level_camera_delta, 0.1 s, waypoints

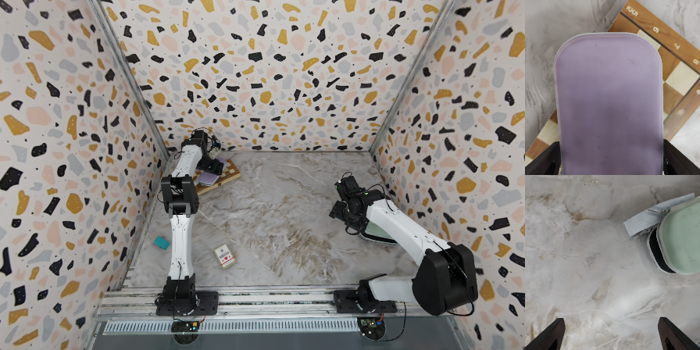R 334 749 405, 18 95 27, 84 0 -55, 82. L -234 808 706, 13 94 30, 93 -1 -36, 84. Camera 870, 1 77 64, 100 -1 0

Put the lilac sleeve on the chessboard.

R500500500500499500499 L500506502501501501459
